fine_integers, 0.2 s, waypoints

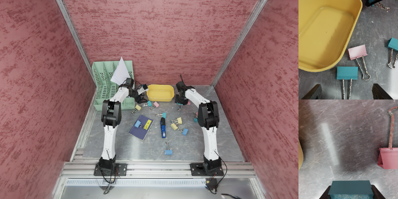R 504 -207 40, 28 -9 -95, -24 -97 2, 48. L 508 95 93, 16 -75 -64, -95 -28 9, 71. Camera -118 71 886, 61 -1 -79, 0 -100 1
50367,-20658,4003,30252,-3610,4586,4829,50833,9526,9291,19728,-14062,8358,7070

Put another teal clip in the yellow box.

50599,-20584,6448,30278,-3654,5089,3552,50847,9329,7749,19746,-13851,8146,7088
